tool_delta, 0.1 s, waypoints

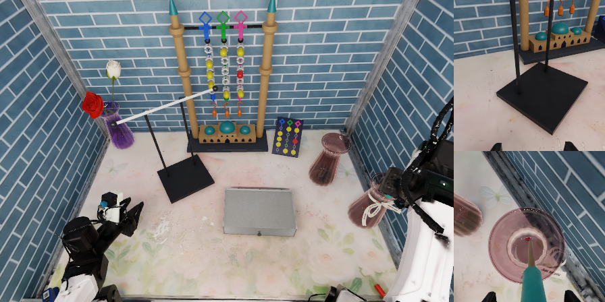R 436 560 342, 35 78 53, 84 0 -55, 49. L -319 689 375, 36 22 91, 93 0 -36, 45. Camera 847, -2 76 65, 100 3 0

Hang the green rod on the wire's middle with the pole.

R483504459500499499501 L501501500500499500501
